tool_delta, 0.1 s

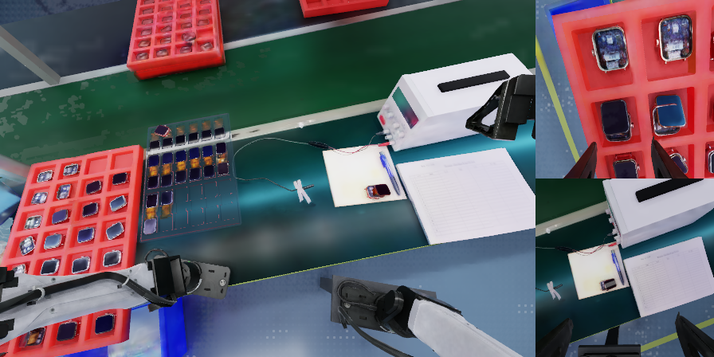R 308 250 171, 8 88 46, 99 -1 -16, 92. L -575 480 -139, -19 98 1, 0 -1 100, 47. Camera 547, -7 92 38, 100 7 0

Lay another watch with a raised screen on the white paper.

R500500500 L494493510501495496501
